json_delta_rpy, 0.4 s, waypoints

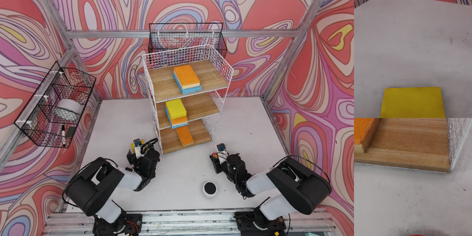R 294 -153 32, 82 33 -47, 39 -92 3, 46. L 325 241 67, 87 38 -32, 40 -92 -1, 91. Camera -107 51 857, 62 -1 -78, -2 -100 0

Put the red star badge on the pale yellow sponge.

{"right": {"position": {"x": 67.4, "y": 117.6, "z": 57.4}, "rotation": {"roll": 3.5, "pitch": -5.1, "yaw": -5.4}, "grip": 0.33}, "left": {"rotation": {"roll": 0.0, "pitch": -0.1, "yaw": -0.1}}}
